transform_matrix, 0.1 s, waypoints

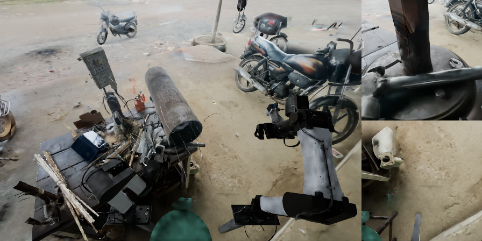R 273 -347 302, 44 3 -90, 3 -100 -2, 95. L 298 146 92, 93 -27 -23, -28 -96 0, 60. Camera -124 41 850, 66 1 -75, 0 -100 -2
right matrix: 0.897 0.031 0.440 0.273 0.019 -0.999 0.030 -0.347 0.441 -0.019 -0.897 0.302; gripper: 0.095
left matrix: 0.224 -0.283 0.933 0.298 -0.070 -0.959 -0.274 0.146 0.972 -0.004 -0.234 0.092; gripper: 0.060

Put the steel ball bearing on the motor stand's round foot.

done
